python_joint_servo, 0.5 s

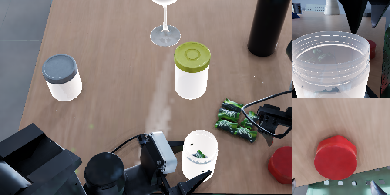R joints 13 109 87 -69 -2 32, 341 -219 76, -4 2 -100, -32 -95 -1, 86. L joints -37 130 43 86 29 3, 334 -41 43, 43 -90 -3, -90 -43 -2, 63. Camera -1 5 705, 58 6 -81, 4 -100 -5
right.servo_j([0.226, 1.903, 1.521, -1.196, -0.030, 0.554])
right.gripper.move(0.086)
left.servo_j([-0.638, 2.276, 0.746, 1.497, 0.511, 0.057])
left.gripper.move(0.063)

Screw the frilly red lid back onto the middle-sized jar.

right.servo_j([0.218, 1.954, 1.486, -1.151, -0.053, 0.539])
right.gripper.move(0.087)
left.servo_j([-0.638, 2.270, 0.742, 1.473, 0.507, 0.055])
left.gripper.move(0.023)
